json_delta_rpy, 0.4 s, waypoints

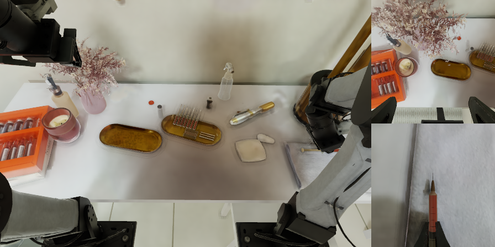R 251 -442 27, -13 -56 -82, -99 -2 16, 9. L 271 273 320, 47 1 -88, 0 -100 -1, 92. Camera -89 7 573, 62 0 -78, 1 -100 1

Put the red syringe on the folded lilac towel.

{"right": {"position": {"x": -1.6, "y": -7.5, "z": 4.7}, "rotation": {"roll": -2.1, "pitch": -0.5, "yaw": -1.5}, "grip": 0.00}, "left": {"position": {"x": 0.0, "y": 0.0, "z": 0.1}}}
